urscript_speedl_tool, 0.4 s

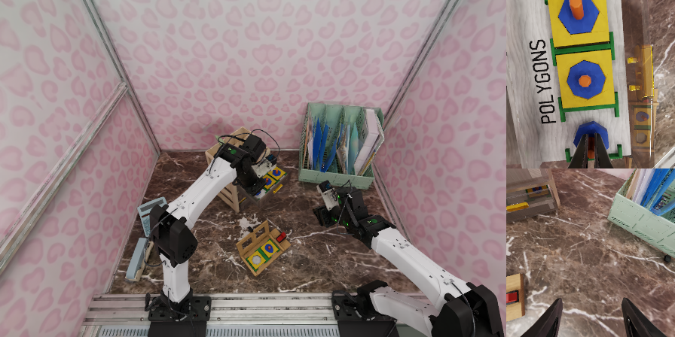R 252 734 418, -24 71 67, 91 -7 40, 63. L 4 664 458, 26 94 21, 65 -1 -76, 8. Camera 887, -1 77 64, 100 1 0

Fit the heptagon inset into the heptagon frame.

speedl(in_tool([0.000, 0.000, 0.000, 0.00, 0.00, 0.00]), a=5) # right
rq_move(85) # right
speedl(in_tool([0.003, 0.001, -0.006, 0.00, 0.03, 0.00]), a=5) # left
rq_move(255) # left
